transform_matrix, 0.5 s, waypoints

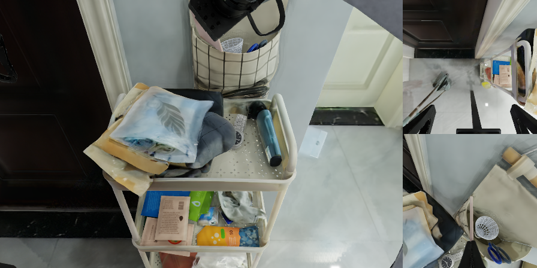R 394 -20 253, 71 25 -66, 58 -73 35, 2. L 269 333 221, 46 -2 -89, 1 -100 2, 95. Camera -83 -7 470, 69 1 -73, 1 -100 0
right matrix: 0.394 0.583 0.711 0.394 0.634 -0.732 0.249 -0.020 0.666 0.353 -0.658 0.253; gripper: 0.002
left matrix: 0.887 0.009 0.462 0.269 0.018 -1.000 -0.015 0.333 0.462 0.022 -0.887 0.221; gripper: 0.095

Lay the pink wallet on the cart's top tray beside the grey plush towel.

right matrix: 0.462 0.373 0.805 0.323 0.599 -0.800 0.027 -0.038 0.654 0.470 -0.593 0.251; gripper: 0.000
